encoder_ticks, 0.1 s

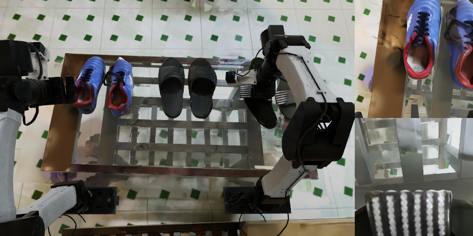R joints -1 107 86 -69 0 -84, 343 -282 94, -2 0 -100, 99 -12 -2, 52. L joints 6 71 75 -68 1 1, 281 309 227, 43 4 -90, 9 -100 0, 94. Camera -7 -10 850, 32 -1 -95, 0 -100 1
2039,3271,3022,1257,2046,1096,52,2120,2860,2897,1279,2054,2060,94

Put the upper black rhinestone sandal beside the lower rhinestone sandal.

2001,3317,3020,1322,2063,1106,12,2120,2860,2897,1279,2054,2060,95
